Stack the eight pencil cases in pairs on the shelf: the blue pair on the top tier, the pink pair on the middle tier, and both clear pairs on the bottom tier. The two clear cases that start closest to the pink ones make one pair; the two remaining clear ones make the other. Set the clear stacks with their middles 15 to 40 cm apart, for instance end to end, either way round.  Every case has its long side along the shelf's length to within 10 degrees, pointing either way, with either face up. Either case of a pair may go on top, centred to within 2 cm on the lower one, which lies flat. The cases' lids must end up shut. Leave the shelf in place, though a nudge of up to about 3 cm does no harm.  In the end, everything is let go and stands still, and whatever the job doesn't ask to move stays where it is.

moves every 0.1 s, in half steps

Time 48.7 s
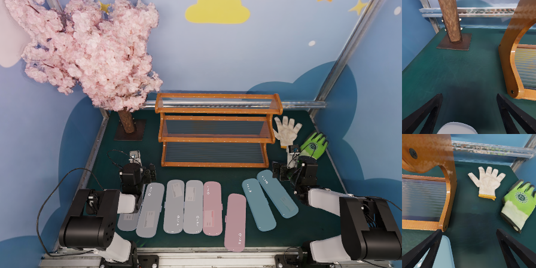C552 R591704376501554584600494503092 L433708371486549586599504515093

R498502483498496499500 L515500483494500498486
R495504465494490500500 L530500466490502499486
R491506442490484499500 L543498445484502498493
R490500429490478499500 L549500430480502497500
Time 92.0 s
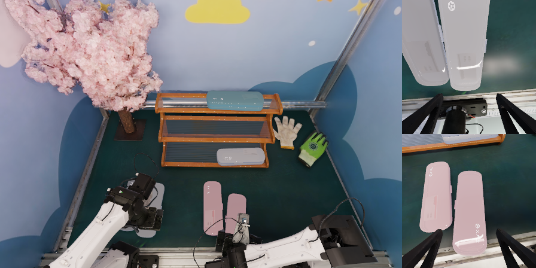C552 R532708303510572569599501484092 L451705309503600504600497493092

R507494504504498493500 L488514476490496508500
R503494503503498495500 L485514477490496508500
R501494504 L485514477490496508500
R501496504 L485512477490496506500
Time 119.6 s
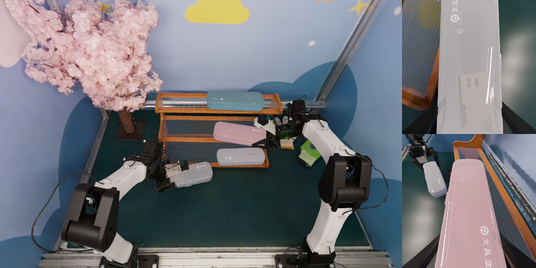C552 R553677387422558523520488597071 L473707355543587524526514404071

R499508504 L516484510504504493490
R499508504 L516484510504504493490
R499508504 L516484510502504492490
R499508502 L516484510502504492490
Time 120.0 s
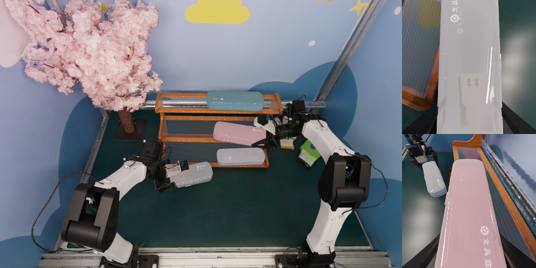C552 R553678387422558523520488597071 L473707355543587524526514404071

R500504500 L516484510502504492490
L516484510504504493490
L516482510504504493490
L514484508503504495490
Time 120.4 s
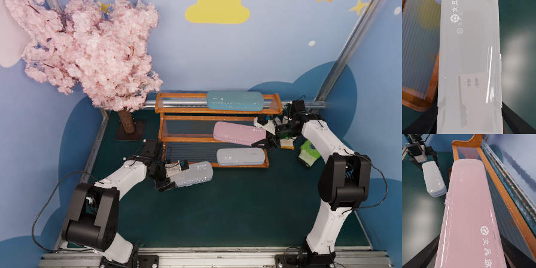C552 R553678387422558523520489597071 L474707356543587524525514404071

L513486507503504495490
L513486507503504495490
L511488507502502494490
L511488507
L511488507
L510488509
L510488509
L509490506
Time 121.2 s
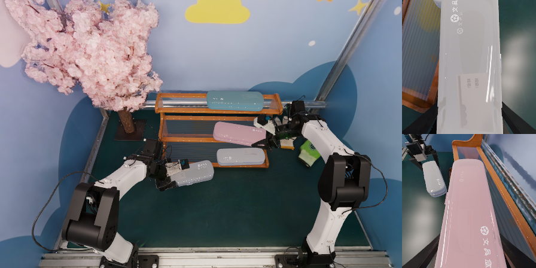C552 R553678387422558523520489597071 L474706356545586525525514404071

L506494502
L506494502
L506494502
L506494502
L505494503
L505494503
L504496501
